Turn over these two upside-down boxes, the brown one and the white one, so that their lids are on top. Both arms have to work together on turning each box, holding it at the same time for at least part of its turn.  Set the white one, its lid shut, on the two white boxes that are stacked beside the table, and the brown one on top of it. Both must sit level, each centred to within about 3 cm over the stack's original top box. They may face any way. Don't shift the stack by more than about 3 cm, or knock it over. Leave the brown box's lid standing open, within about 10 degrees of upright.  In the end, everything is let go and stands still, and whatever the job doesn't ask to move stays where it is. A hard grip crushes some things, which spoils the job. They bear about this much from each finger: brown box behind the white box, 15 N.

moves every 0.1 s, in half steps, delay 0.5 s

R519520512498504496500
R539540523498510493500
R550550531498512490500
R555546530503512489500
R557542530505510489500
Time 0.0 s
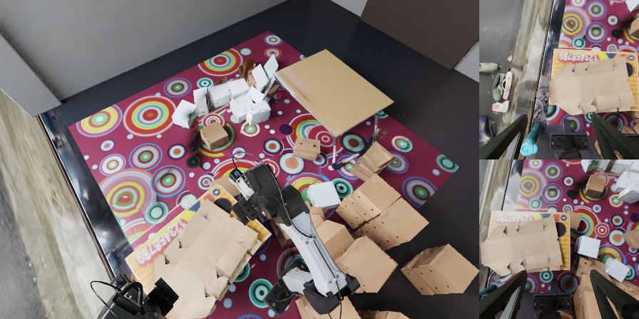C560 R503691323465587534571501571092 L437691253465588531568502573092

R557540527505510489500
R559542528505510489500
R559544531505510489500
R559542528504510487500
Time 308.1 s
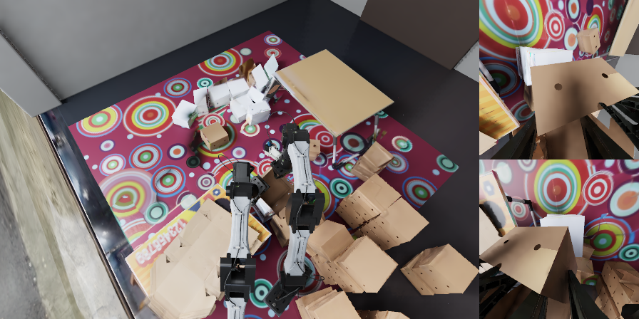C560 R540731366485599494581516556028 L525734351552579533561439550062

R518526504490498505500 L530476526514504500500
R516526504490496505500 L528476523514502500500
R510526501489496506500 L522474521514502500500
R507526496489498506500 L519474518514502500500
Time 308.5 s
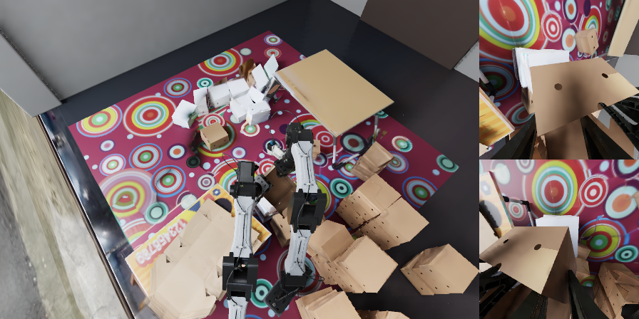C560 R543731368485599496580515558028 L527734352551579535562438549062

R507524493487498505500 L513474518514502500500
R505524491487498505500 L512474519516502498500
R505524491487498505500 L512474519516502498500
R505524491487498505500 L512474517513502498500
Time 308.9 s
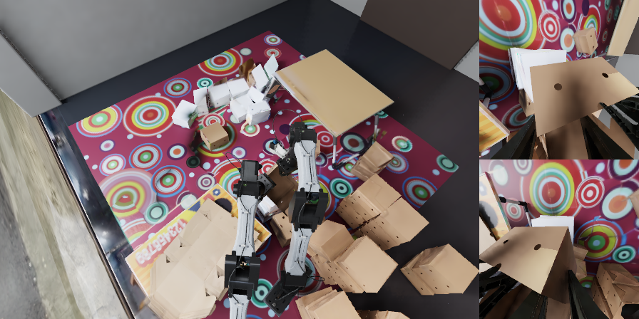C560 R545731370484599497580514558028 L530734354550579535562438549062

R504524490487498505500 L512476517513504498500
R504524490486498503500 L512474517513504498500
R504526490486498503500 L512474517513504498500
R504526490486498503500 L512474517513504498500
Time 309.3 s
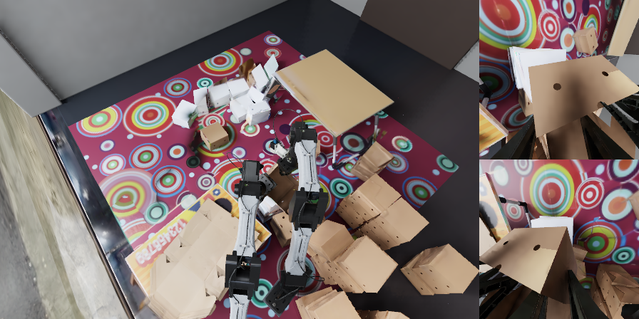C560 R546731370484599498580515558028 L531734354550579536562438549062

R504526490486498503500 L510474515513504498500
R504526490486498503500 L510474515513504498500
R504526490486498503500 L510474515513504498500
R503526489486498503500 L510474515513504498500
R504526490486498503500 L510474515513504498500
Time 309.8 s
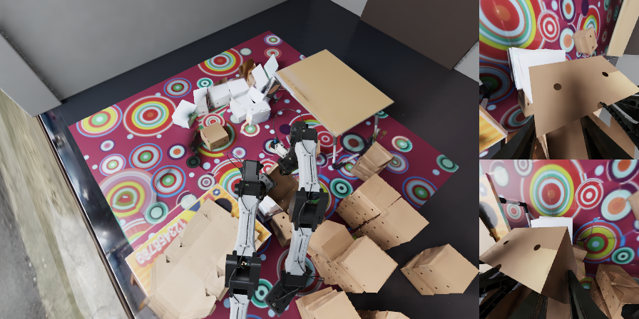C560 R546731370483599498580514559028 L531734354550579536562438549062

R504524490486498503500 L510468515513504498500
R504524490486498503500 L509462514513504498500
R505524491486498503500 L509458514514504500500
R507524490486498503500 L509454514516504498500
R507524490486500503500 L509454514516504498500
R507522490486500503500 L507452513514504500500
R508524488486500503500 L507454515516504498500
R510524490486500503500 L509462517516504498500
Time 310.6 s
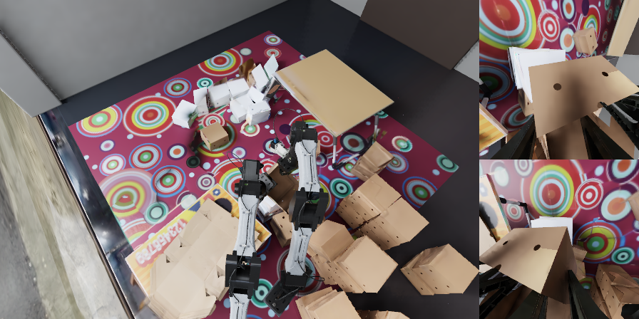C560 R546731370483599498580514559028 L531734354550579535562439549062

R508524488484498502500 L509472517514504500500
R508526488484498502500 L509472517513504498500
R508524488484498502500 L507474515513504498500
R507524487484500502500 L507478515513504498500
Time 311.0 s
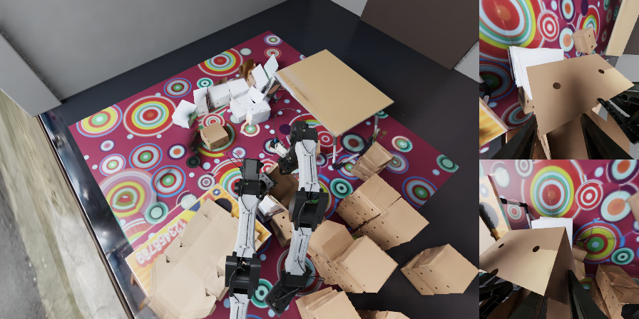C560 R546731371483599499580515559028 L531731354550579535562439549062

R507524487486500503500 L507480515513504498500
R507522487487500502500 L507480515513504498500
R507522487487498502500 L507482515513504498500
R507522487486498503500 L507480515513504498500
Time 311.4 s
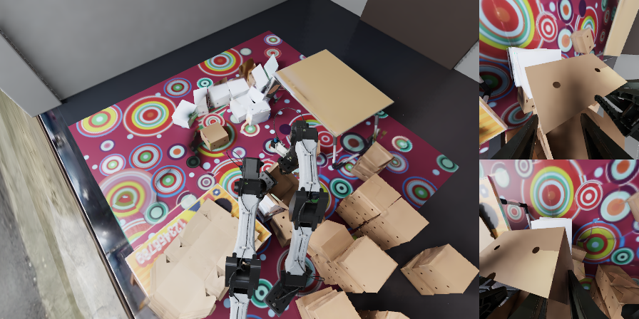C560 R546731371483598499580515559028 L531729354550579536562438548062

R507524487486500503500 L509480514513504498500
R507522487487500502500 L507480515513504498500
R507522487487500502500 L507482515513504498500
R507524487486500503500 L507480515513504498500
R507522487486498503500 L507482515513504498500
R507522487487498502500 L507480515513504498500
R510526490489500503500 L513476515514504500500
R514532491490500505500 L519472515516504501500
R517540491484500502500 L522474515513504498500
R518544490482500499500 L522478515508502497500
R514542488482498499500 L516478518508502497500
R511542488483498498500 L515490517507502496500
R511538488483498498500 L517498514506504497500
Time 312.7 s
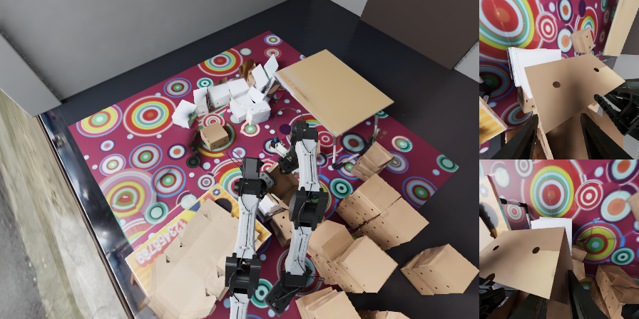C560 R546731371483598498580515559028 L531729354550578536562438548062

R511538488483498498500 L519504512504504496500
R511540488484498499500 L519504512504504496500
R511540488486498498500 L517506511503504494500
R511538488484498496500 L516508512503504494500
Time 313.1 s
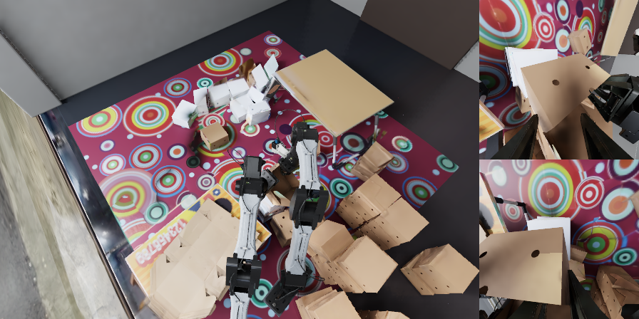C560 R547734372483598497580516558028 L532727354551578537561437548062

R510540487484498496500 L514510511503504494500
R508536486484498496500 L513506510503504494500
R508532486486498498500 L513504510504504496500
R505530486486498498500 L513502510504504496500
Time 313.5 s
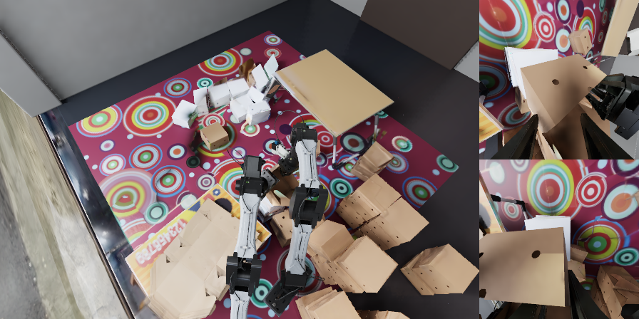C560 R548736372483598495580517558028 L532728355551578537561437549062

R505530486486498498500 L510502510506504497500
R505530486486498498500 L510500510506504497500
R505530486486498498500 L510500510506504497500
R505530486486498498500 L510500510506504497500
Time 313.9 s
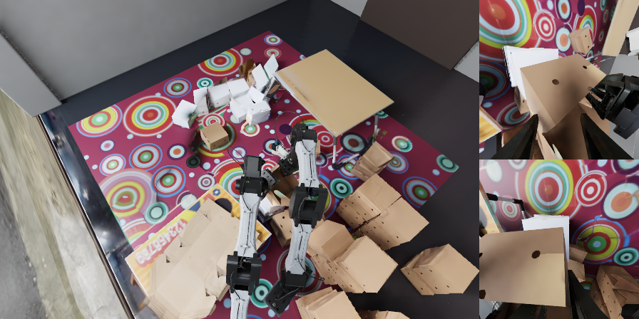C560 R548738372484599494580516558028 L533729355552578536561437549062

R505530486486498498500 L510500510506504497500
R505530486486498498500 L510500510506504497500
R505530486486498498500 L510500510506504497500
R505530486486498498500 L510500510506504497500
R505530486486498498500 L510500510506504497500
R505530486486498498500 L510500510506504497500
R505534489483498498500 L507510515504504496500
R504540493482498496500 L506518520503504494500
R504544493482498496500 L503524520501504493500
R501542487483498495500 L502524516500502492500
R498534487483498495500 L499520516501502493500
R495534487483500495500 L495522517500502494500
R491540495483500495500 L491526521500502494500
R487538499483500495500 L489526526500502494500
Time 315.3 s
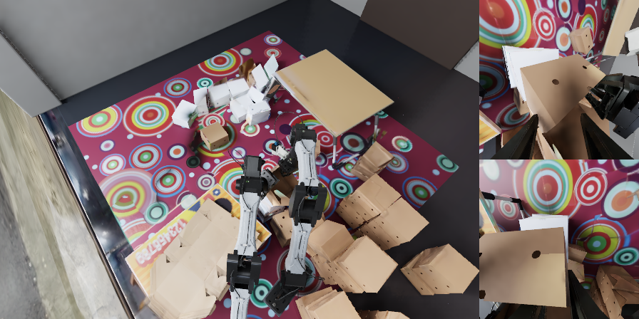C560 R549740372485599492580517558028 L533731356553578535560437549062

R489530497484500496500 L492516520
R490532496486500498500 L493514519
R490532496487500499500 L496514516504504498500
R490534496487500499500 L496516518504504498500
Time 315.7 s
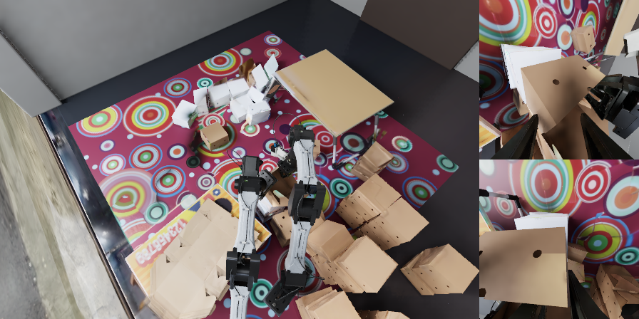C560 R549743373487599490580517557028 L532734357555577533559437551062

R487536499487500499500 L493518519504504498500
R486540500487500499500 L493520519506504500500
R484540499486500500500 L493520519506504500500
R489536495487498502500 L498516514506504500500
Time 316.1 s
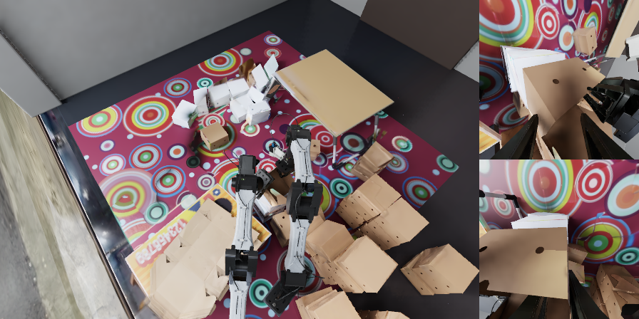C560 R548745374488599488581516557028 L530736359556577532557437553062

R491530492487498502500 L500512511506504500500
R493526490489500500500 L503508508506504500500
R493526490489498500500 L502508507504504501500
R493526490487498502500 L502508507504504501500
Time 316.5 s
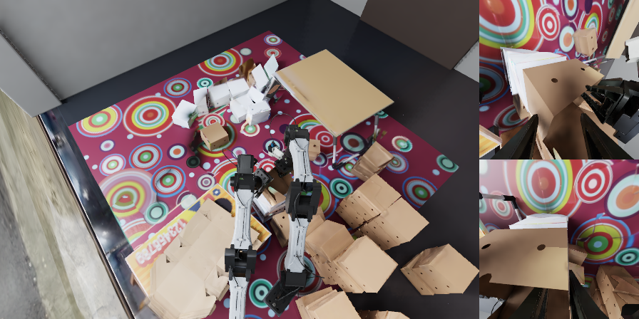C560 R547746375489599488581516557028 L529738361556576532556437553062

R493526490487500502500 L502508507504504501500
R493526490489500500500 L502508507506504500500
R493526490489498500500 L502508507504504501500
R493526490487498502500 L502508507504504501500
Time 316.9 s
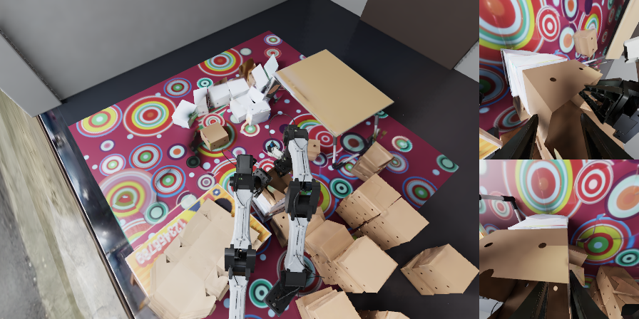C560 R546747376489599488581516557028 L529739361556576532556436553062

R493526490487498502500 L502508507504504501500
R493526490489498500500 L502508507504504501500
R493526490489500500500 L502508507504504501500
R491526489487500502500 L502508507504504501500
R493526487487500502500 L502508507504504501500
R491526489487498502500 L502508507504504501500
R490528490487498502500 L497512509504504501500
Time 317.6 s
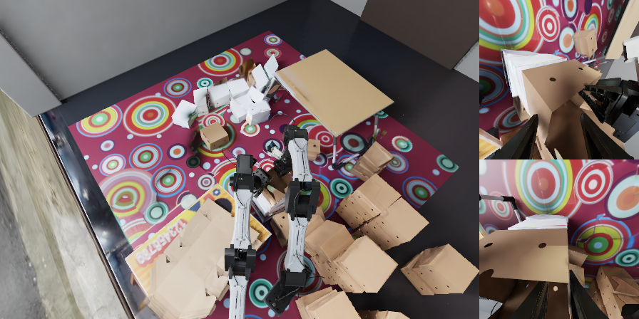C560 R546747376489599488581516557028 L529739361556576532556436553062

R486530492487498502500 L493518510504504501500
R484532493487498502500 L492522512
R483534495489500500500 L490526513
R486530492489500500500 L493522513
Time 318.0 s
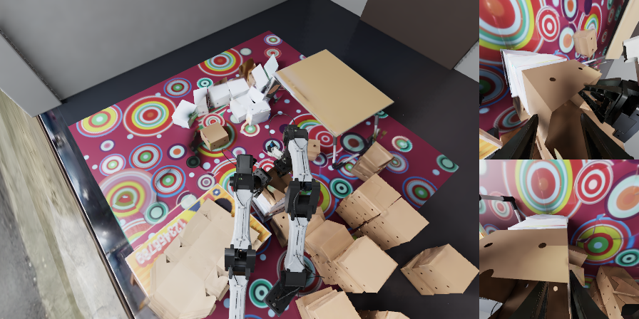C560 R546747376489599488581516557028 L529739361556576532556436553062

R488528492489500500500 L497516511506504500500
R491528492487500502505 L499512510504504501506
R491528492487500502505 L497510509504504501506
R493526493490500502509 L496510507504504501510
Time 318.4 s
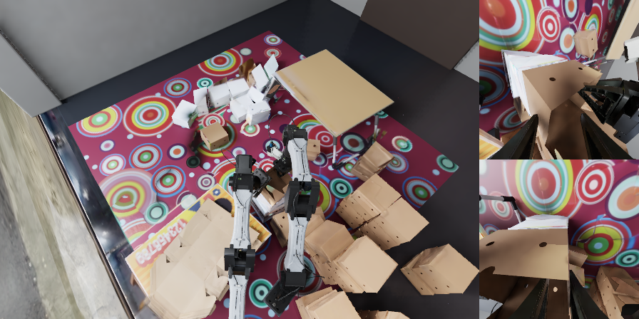C560 R546748376489599487581516557028 L528740362556576532556436553062

R496526496490500502507 L493510507503502503507
R500524497492500500510 L490510507503502503510
R506522497492500500507 L487508507503502506507
R511520500497500500505 L483508506503500506506
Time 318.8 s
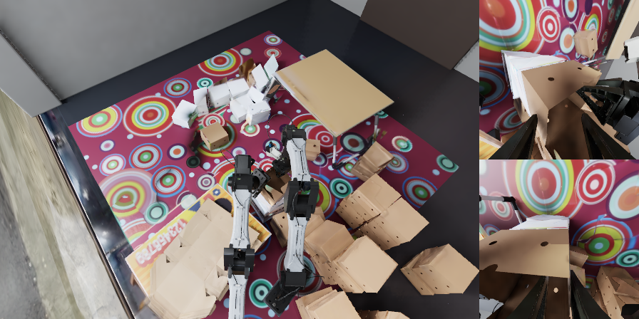C560 R545748376490599487581516557032 L528740362557576532556436552066

R520516502503500497500 L477510503503500508500
R520516502 L476512505503500508500
R525510496 L475512506503498508500
R527500495501500493500 L472512509503496508500
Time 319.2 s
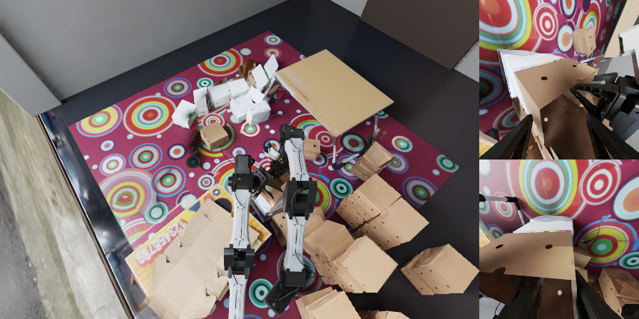C560 R543749375488598485580518557045 L529739362559574531555434551079

R527500495501500493500 L472512509503496508500
R527498495500500492500 L472514509503496508500
R528494496500500492500 L472512509505496510500
R528494496500500492500 L472514509503496508500
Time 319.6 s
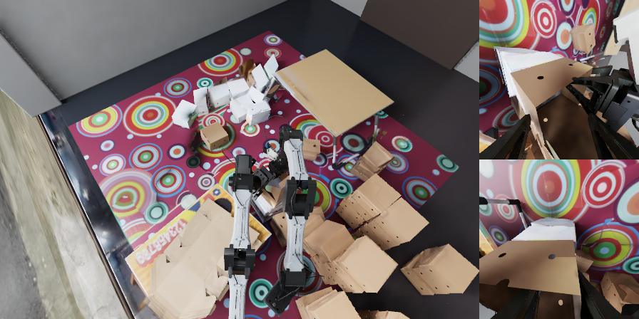C560 R541751376486598485580520557048 L530739361560574530555434550083

R528494496501500493500 L472514509502496510500
R525494496501500493500 L476512505499496507500
R525492499501500493500 L483506500499496504500
R524490501504500493500 L486506500499496504500
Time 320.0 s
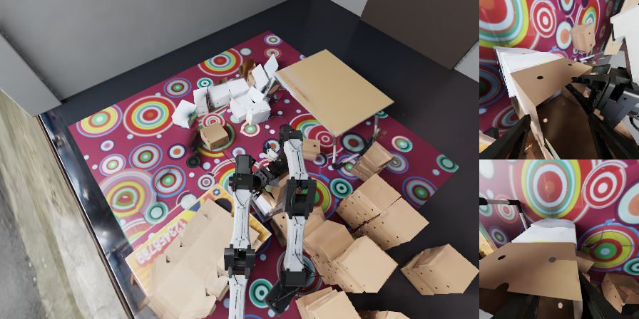C560 R541752376485598485580521557048 L530739361561573530556433550083

R521490504504500493500 L490504499
R517490505505500494500 L493498499
R514490508505500494500 L493492499
R512490508505500494500 L494484500
